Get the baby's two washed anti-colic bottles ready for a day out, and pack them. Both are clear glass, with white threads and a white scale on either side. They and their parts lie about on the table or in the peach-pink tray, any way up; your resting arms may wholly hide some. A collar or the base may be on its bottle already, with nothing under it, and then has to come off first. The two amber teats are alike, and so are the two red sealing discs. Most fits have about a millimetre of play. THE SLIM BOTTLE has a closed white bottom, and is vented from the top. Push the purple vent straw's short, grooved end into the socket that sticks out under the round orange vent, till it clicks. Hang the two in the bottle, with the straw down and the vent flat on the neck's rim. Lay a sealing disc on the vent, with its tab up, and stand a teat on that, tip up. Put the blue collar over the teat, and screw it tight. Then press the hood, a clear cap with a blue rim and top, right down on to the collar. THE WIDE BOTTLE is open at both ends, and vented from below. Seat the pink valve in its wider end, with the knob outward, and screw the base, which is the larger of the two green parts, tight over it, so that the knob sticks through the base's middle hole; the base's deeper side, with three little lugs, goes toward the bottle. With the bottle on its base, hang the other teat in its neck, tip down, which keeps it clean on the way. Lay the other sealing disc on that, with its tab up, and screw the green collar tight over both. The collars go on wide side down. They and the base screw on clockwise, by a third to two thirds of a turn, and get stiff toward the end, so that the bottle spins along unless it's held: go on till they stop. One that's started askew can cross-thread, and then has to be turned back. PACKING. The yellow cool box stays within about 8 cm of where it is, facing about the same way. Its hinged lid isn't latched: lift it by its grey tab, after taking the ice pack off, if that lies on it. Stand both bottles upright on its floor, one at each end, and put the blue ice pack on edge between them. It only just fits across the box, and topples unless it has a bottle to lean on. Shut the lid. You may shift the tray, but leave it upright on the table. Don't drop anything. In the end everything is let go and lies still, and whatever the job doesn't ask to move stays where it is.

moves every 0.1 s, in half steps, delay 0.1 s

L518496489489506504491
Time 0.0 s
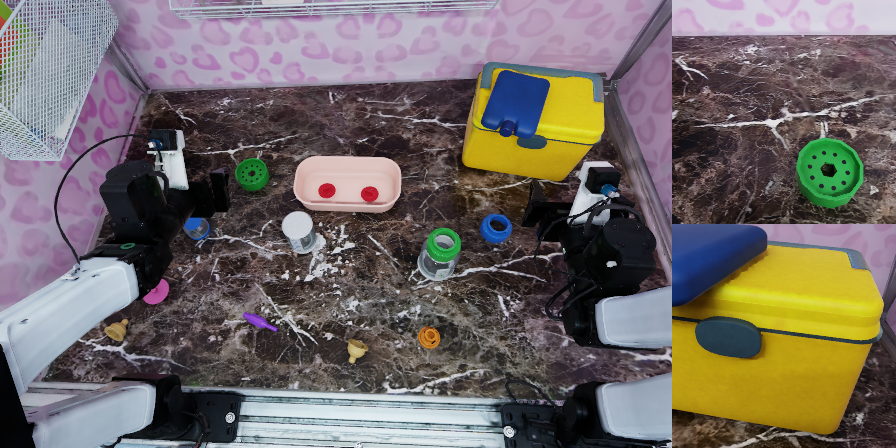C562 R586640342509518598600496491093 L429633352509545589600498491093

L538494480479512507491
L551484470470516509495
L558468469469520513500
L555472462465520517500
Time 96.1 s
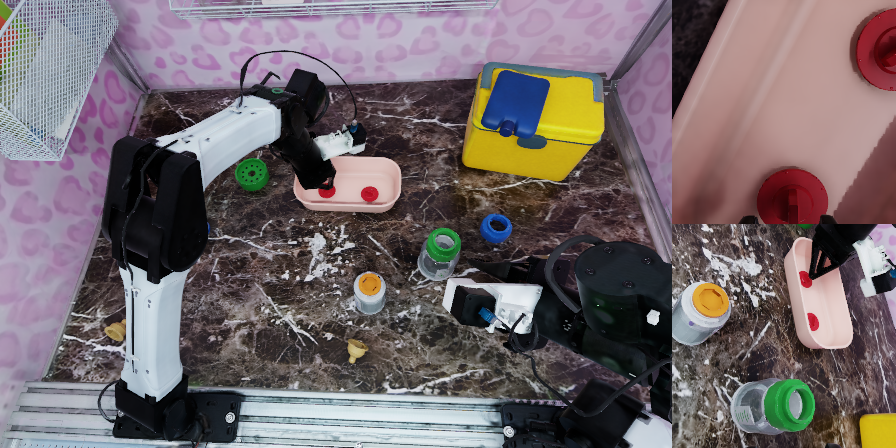C562 R534615296445560558523444580027 L483661364526596506538495408027

L494528497499494506500
L492520499499496506500
L490518496499496506500
L491516494499496506500
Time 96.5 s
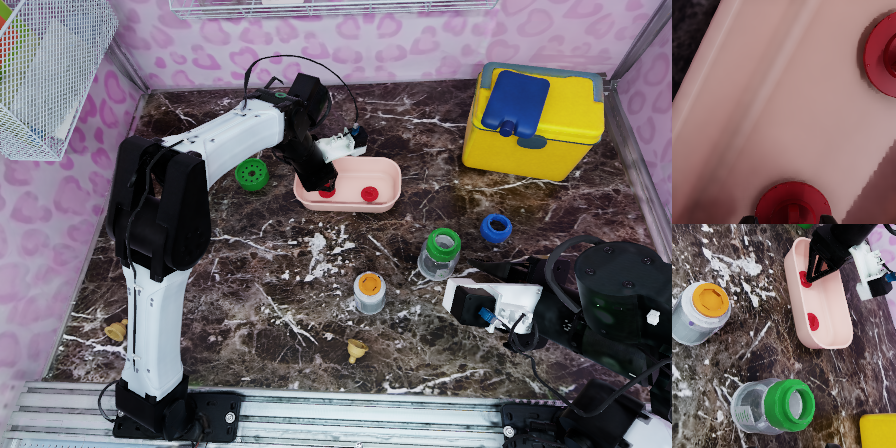C562 R534615296445560558523444580027 L483663364526596506539495408027

L491514494499496506500
L489514494499496506500
L489514492499496508500
L491510494499496506500
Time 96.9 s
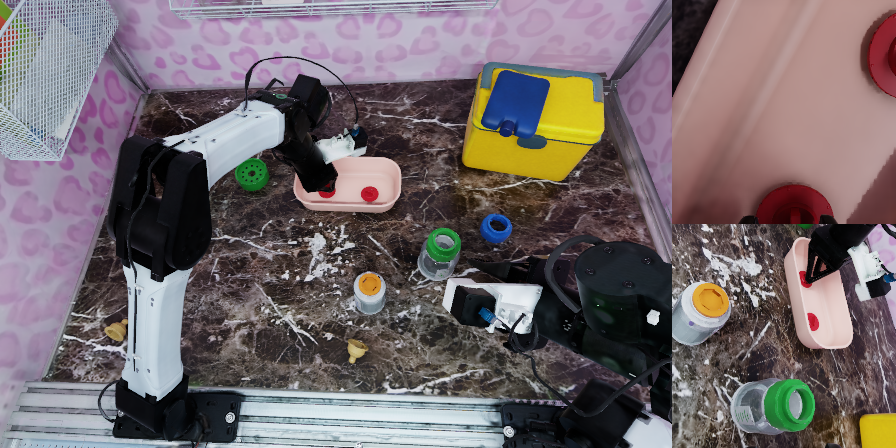C562 R534615296445560558523444580027 L483663364526596506539495408027

L494504497
hold
hold
hold
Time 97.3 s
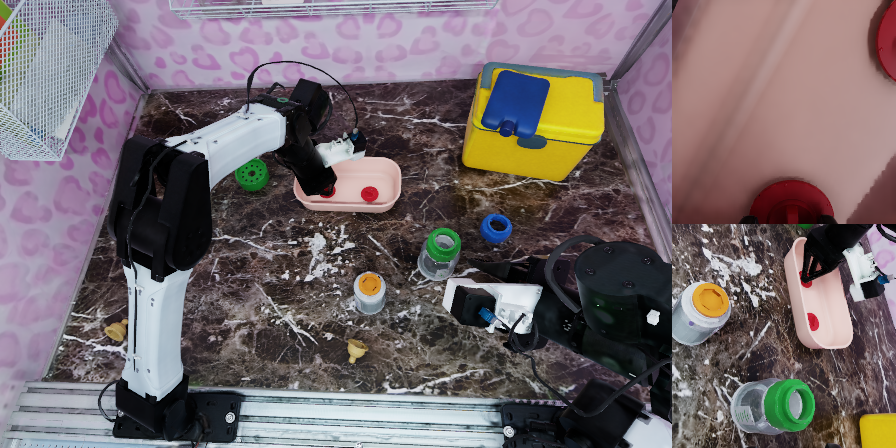C562 R534615296445560558523444580027 L482665363523597505540495409027

L500496500
L500496500
L500496500
L502494502
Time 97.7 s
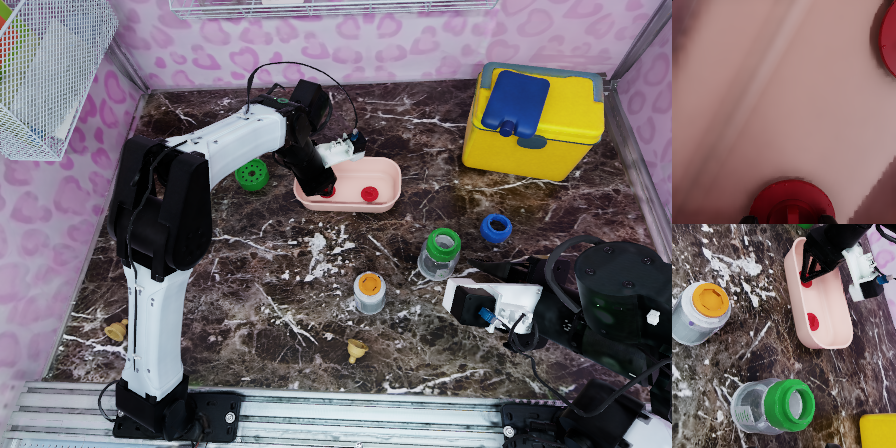C562 R534615296445560558523444580027 L482665363523597505541495409027

L502494502
L502494502
L502494502
L502494502
L502494502
L502494502
L502494502
L502494502
L502494502
L502494502
L502496502500500500472
L502496500500500500472
L500498498500500500491
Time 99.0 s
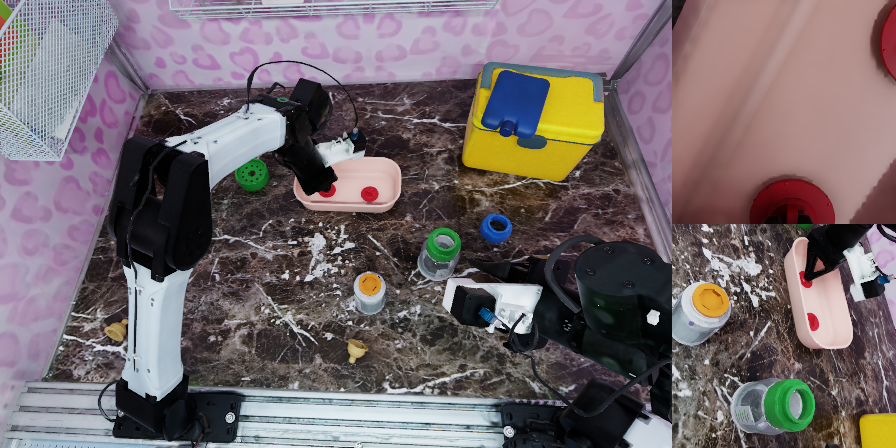C562 R534615296445560558523444580027 L482665363523597506541496409006

L499502496
L499502496
L499502496
L499502496
L499502496
L499502496
L499502496
L499502496
hold
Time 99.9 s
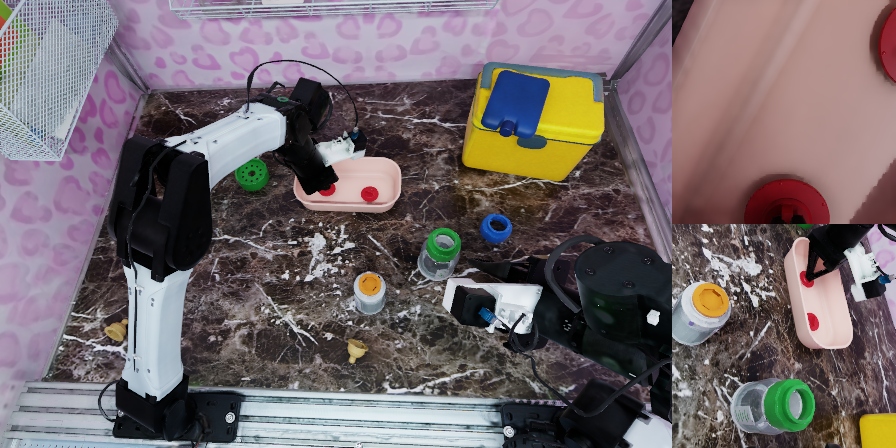C562 R534615296445560558523444580027 L482665363523597506541496409003

hold
hold
L498472500
L498448500
L503416496
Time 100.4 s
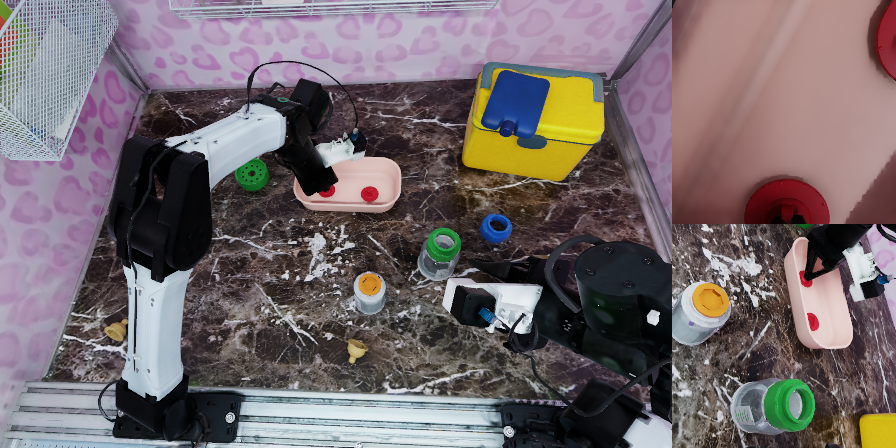C562 R534615296445560558523444580027 L482664362523597505541495409003

L510388500
L523380481
L531386460500498500497
L536414439
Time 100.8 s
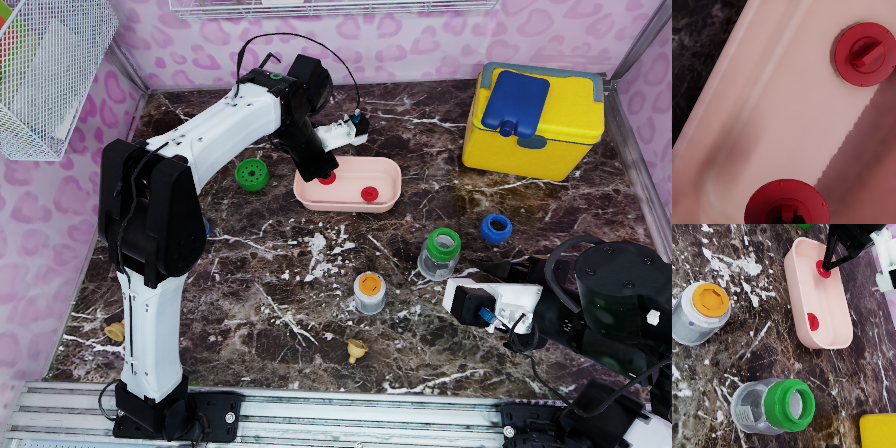C562 R534615296445560558523444580027 L484650361524597506540496408003

L537438431495496503497
L531454432497494504497
L526468429497492504497
L524480427499490504497
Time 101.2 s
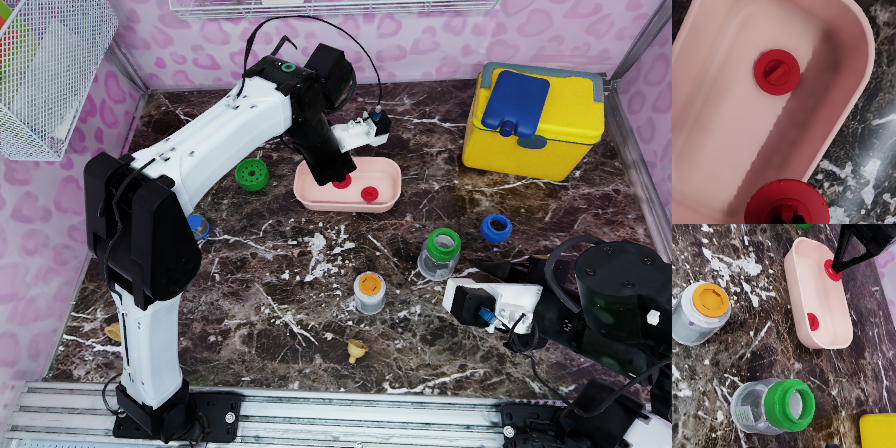C562 R534615296445560558523444580027 L492639350524597505539495408003

L526484427499490504497
L520488455502492502497
L521486459504492501497
L518490450504490499497
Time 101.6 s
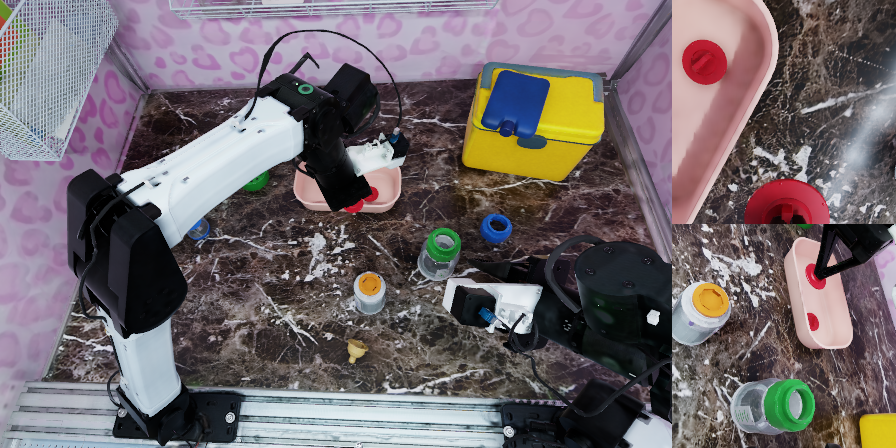C562 R534615296445560558523444580027 L497637337522598503539494408003

L520490436504490499497
L519486457507492497497
L523484457509492495497
L518490452507490497497
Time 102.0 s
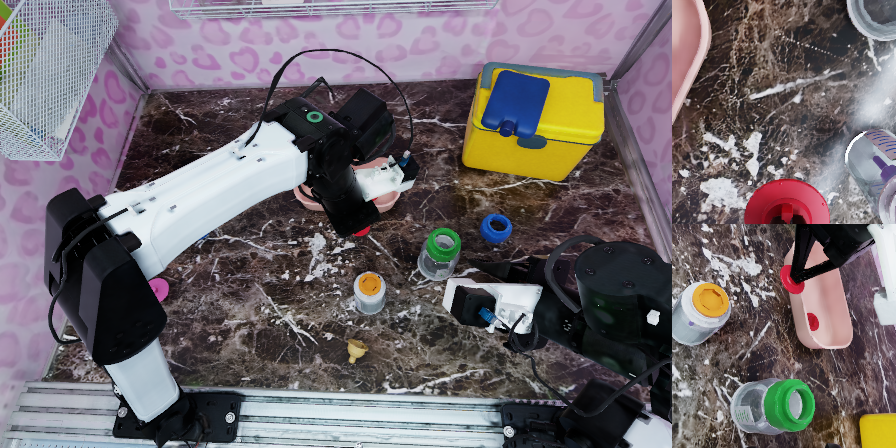C562 R534615296445560558523444580027 L500636325521598502540493409003

L513494443506490499497
L515492458507492497497
L514492466507492495497
L508496477507490495497
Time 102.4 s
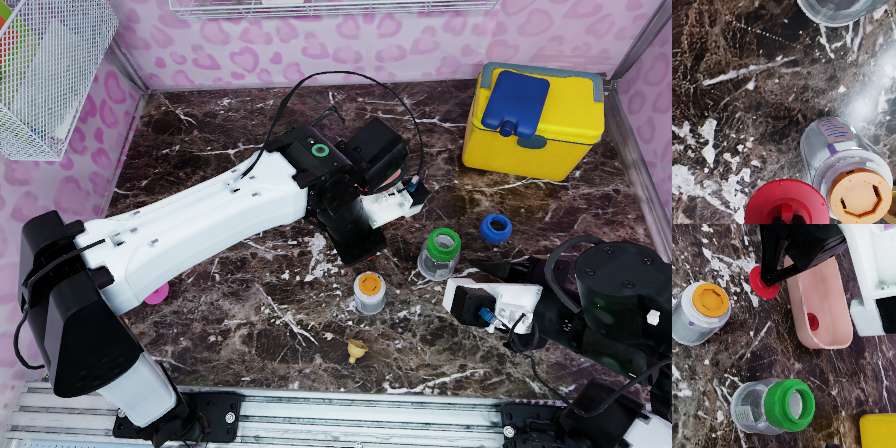C562 R534615296445560558523444580027 L501635314521598503541494409003

L505498481507490497497
L507496485507492497497
L510494487507494497497
L509496493507496497497
